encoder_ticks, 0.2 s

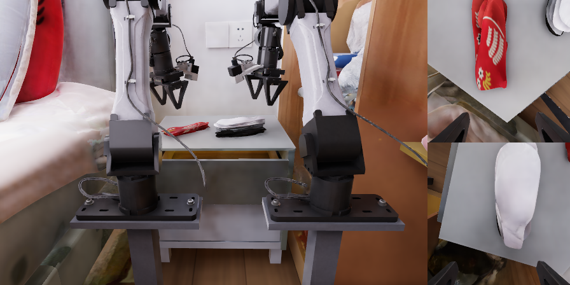R joints 6 126 118 -82 -5 -107, 421 -98 115, -2 10 -100, 93 38 1, 89. L joints 4 113 97 -68 7 50, 398 173 110, 9 -11 -99, -73 -69 1, 75. Camera -416 13 285, 94 4 -35, 4 -100 -2
2114,3479,3392,1110,1991,836,89,2096,3332,3153,1269,2132,2622,75

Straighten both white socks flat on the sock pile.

2116,3490,3399,1102,1991,837,90,2098,3322,3148,1267,2132,2624,76
